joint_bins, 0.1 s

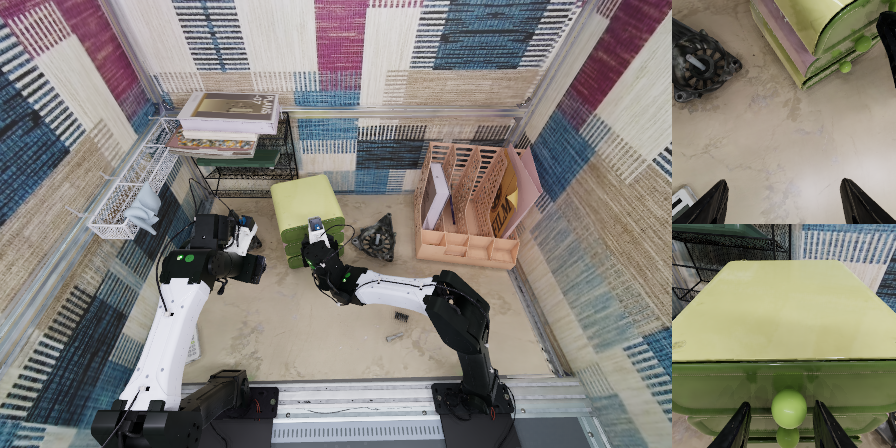R joints 58 117 82 16 41 13, 400 110 193, 93 25 -26, 26 -97 -1, 45. L joints -1 66 72 -63 7 13, 283 273 237, 50 -15 -85, -29 -96 -1, 77. Camera -99 53 884, 62 -1 -79, -2 -100 0

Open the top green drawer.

128 128 127 129 129 128 120 128 128 128 128 128 128 207
